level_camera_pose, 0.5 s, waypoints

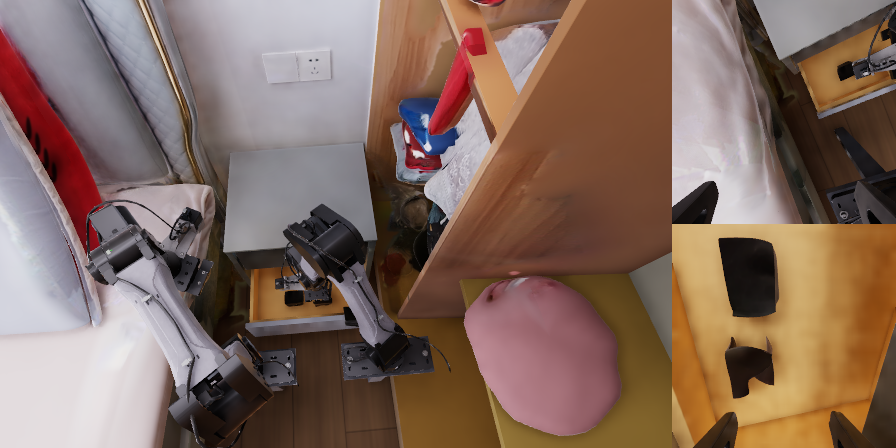R -77 1054 353, -5 97 22, -8 -23 97, 61. L -323 696 270, -3 94 33, 94 14 -32, 91. Camera 903, -1 88 47, 100 2 0
R481764338495597522492477597061 L419674317497594533594514468091

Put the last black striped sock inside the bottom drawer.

R484764335499598518492482598063 L419674317497594533593514467092
